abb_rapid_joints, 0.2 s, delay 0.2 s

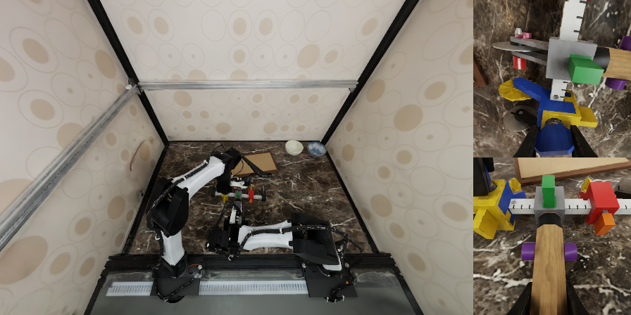R joints 81 120 77 -40 53 83, 194 61 57, 79 -6 -61, -9 -100 -2, 28. L joints -33 109 88 -69 -2 56, 305 117 109, 2 2 -100, -100 -2 -2, 34. Camera -55 64 799, 63 -1 -77, -1 -100 0
T_ROB_R: MoveAbsJ [81.1,120.1,76.7,-39.6,52.9,82.6], vmax, fine, tool0;
T_ROB_R: g_MoveTo 27.8;
T_ROB_L: MoveAbsJ [-32.6,109.0,87.8,-68.9,-1.5,56.2], vmax, fine, tool0;
T_ROB_L: g_MoveTo 33.8;

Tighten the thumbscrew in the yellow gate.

T_ROB_R: g_MoveTo 0.0;
T_ROB_L: MoveAbsJ [-32.5,108.9,87.7,-68.6,-1.2,72.1], vmax, fine, tool0;
T_ROB_L: g_MoveTo 30.0;
